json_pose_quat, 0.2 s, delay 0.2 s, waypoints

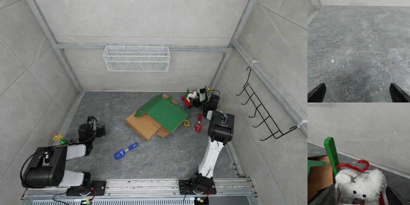R 578 -377 122, 88 43 -21, 44 -90 0, 74. L 353 324 60, 86 8 -50, 8 -100 -2, 94. Camera -124 -42 876, 65 -2 -76, -1 -100 2
{"right": {"position": [0.578, -0.377, 0.122], "rotation": [0.142, -0.759, -0.175, -0.610], "gripper": 0.074}, "left": {"position": [0.353, 0.324, 0.060], "rotation": [0.029, -0.866, -0.028, -0.498], "gripper": 0.094}}

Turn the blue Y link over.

{"right": {"position": [0.527, -0.373, 0.149], "rotation": [0.144, -0.756, -0.178, -0.613], "gripper": 0.075}, "left": {"position": [0.332, 0.288, 0.058], "rotation": [0.027, -0.903, 0.062, -0.424]}}
